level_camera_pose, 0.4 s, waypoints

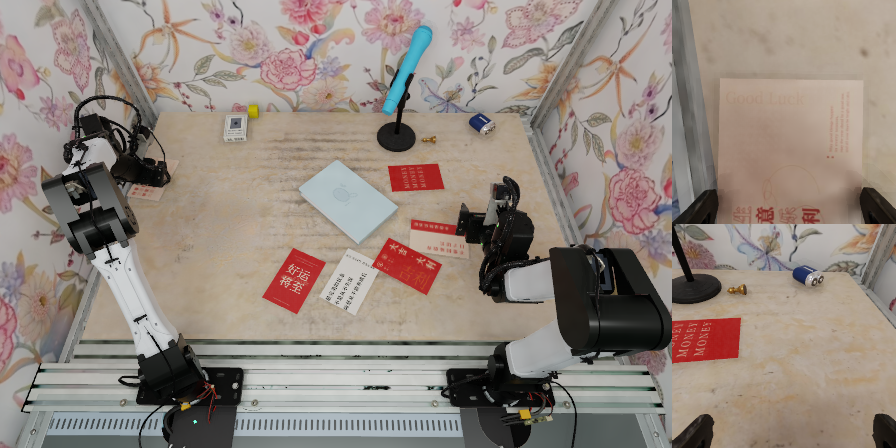R 343 735 505, 11 33 94, 99 -7 -9, 92. L -497 809 660, 7 89 45, 99 -1 -14, 89. Camera 823, 0 85 53, 100 0 0
R586684376511533594599493491092 L376702415507589545599499486089

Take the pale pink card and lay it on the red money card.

R581679376505537593600500495092 L376684417503583555599505486084
